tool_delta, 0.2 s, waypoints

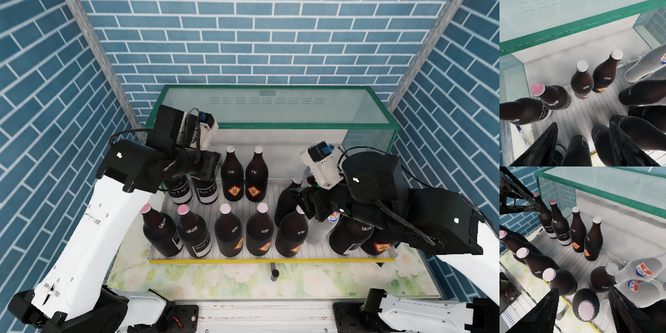R 130 407 284, -51 56 65, 80 2 61, 59. L -102 420 376, 27 70 66, 93 -1 -38, 60. Camera 798, 1 76 65, 100 -1 0

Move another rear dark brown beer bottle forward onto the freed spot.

R462489478500491498501 L520515522500504499499
